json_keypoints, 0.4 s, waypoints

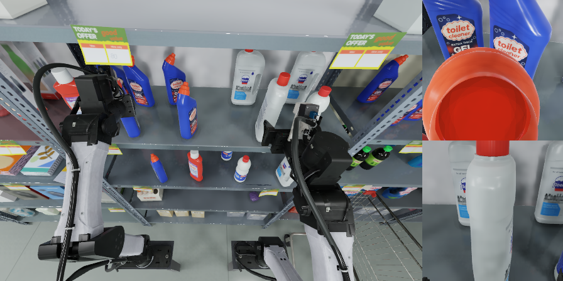R 281 -225 548, 99 2 -10, 2 -100 0, 92. L 400 281 523, 89 19 -41, 20 -98 -2, 40. Camera -70 -11 898, 63 -2 -78, 0 -100 2
{"right": {"points": [161.8, -227.7, 559.3, 279.9, -169.1, 547.8, 282.5, -280.7, 547.3]}, "left": {"points": [293.0, 258.8, 572.7, 405.8, 252.1, 522.5, 393.8, 310.8, 523.5]}}

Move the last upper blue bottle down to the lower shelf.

{"right": {"points": [161.8, -227.8, 559.3, 279.8, -168.9, 547.9, 282.6, -280.7, 547.4]}, "left": {"points": [226.3, 270.8, 598.9, 336.2, 285.6, 552.0, 331.9, 305.1, 552.2]}}
